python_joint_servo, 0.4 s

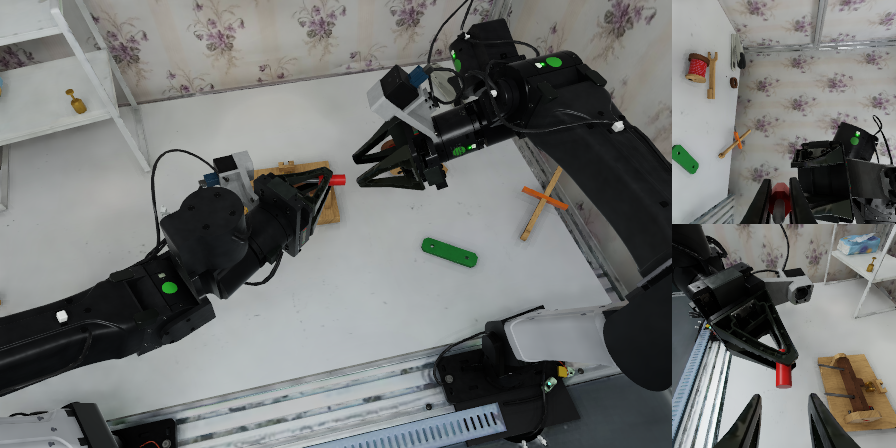R joints 7 72 71 -64 -64 -59, 223 -120 291, 7 92 -40, 99 -10 -5, 35. L joints -63 76 45 25 -13 -89, 226 -65 275, 64 -76 -10, 2 -11 99, 14. Camera -115 -8 712, 52 -12 -84, -21 -98 0
right.servo_j([0.129, 1.257, 1.236, -1.114, -1.122, -1.034])
right.gripper.move(0.035)
left.servo_j([-1.099, 1.322, 0.784, 0.432, -0.222, -1.552])
left.gripper.move(0.014)

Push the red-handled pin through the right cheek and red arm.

right.gripper.move(0.036)
left.servo_j([-1.095, 1.317, 0.784, 0.430, -0.215, -1.551])
left.gripper.move(0.000)
